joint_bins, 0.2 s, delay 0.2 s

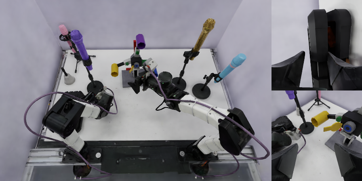R joints 40 82 52 23 -10 6, 325 19 260, 63 77 -12, 76 -64 -11, 80. L joints -28 96 29 8 -72 24, 281 347 80, 58 77 -27, -5 -30 -95, 51. Camera -157 12 948, 51 1 -86, -1 -100 -1

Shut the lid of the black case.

128 128 128 128 128 128 221 124 130 134 108 126 110 143
